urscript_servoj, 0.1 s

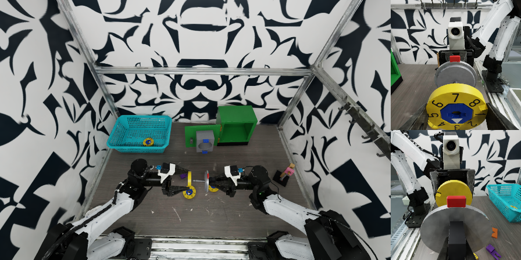R joints 24 77 25 52 -66 2, 212 -39 234, 0 100 0, 100 0 -3, 14. L joints -22 68 29 33 68 6, 209 61 255, 2 -100 -3, -100 -2 -1, 67. Camera -60 27 873, 65 0 -76, 2 -100 1
servoj([0.4262, 1.3425, 0.4435, 0.9068, -1.1457, 0.0299]) # right
rq_move(217) # right
servoj([-0.3872, 1.1798, 0.5037, 0.5805, 1.1817, 0.1049]) # left
rq_move(72) # left

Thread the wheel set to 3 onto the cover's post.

rq_move(255) # right
servoj([-0.3834, 1.1939, 0.4857, 0.5925, 1.1679, 0.1044]) # left
rq_move(91) # left
